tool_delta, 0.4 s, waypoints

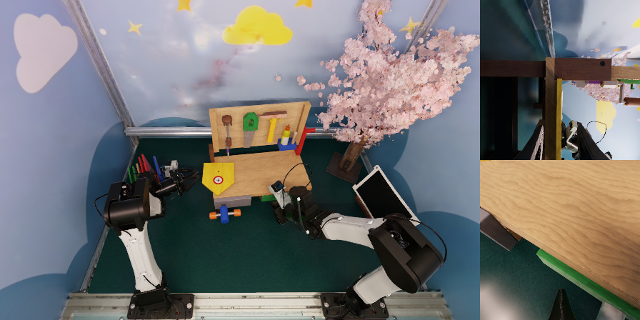R 136 815 449, -51 62 60, 77 4 63, 0. L -168 768 553, 86 0 51, -1 -100 1, 35. Camera 897, 1 77 63, 100 -1 0

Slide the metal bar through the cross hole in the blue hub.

R519511501495507500500 L502498502500501502499
